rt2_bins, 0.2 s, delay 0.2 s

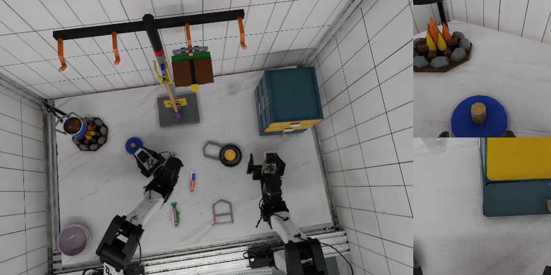R 383 -321 74, 88 -12 -46, -13 -99 1, 94. L 469 163 67, 76 60 -26, 61 -79 -3, 40. Camera 283 -74 1164, 19 -3 -98, -14 -99 0

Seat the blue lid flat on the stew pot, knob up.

0 128 128 128 128 128 128 0 133 133 122 128 128 128 146
